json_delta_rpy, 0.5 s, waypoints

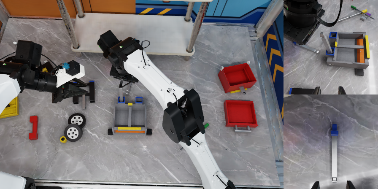R 423 2 81, 28 -5 -96, -25 -97 -2, 34. L 316 139 178, 14 -81 -57, -99 -16 0, 23. Camera -43 -40 890, 43 -1 -90, 2 -100 2

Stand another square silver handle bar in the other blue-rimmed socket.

{"right": {"position": {"x": 13.4, "y": -5.3, "z": -53.6}, "rotation": {"roll": -0.8, "pitch": 0.6, "yaw": 0.0}, "grip": 0.37}, "left": {"grip": 0.25}}
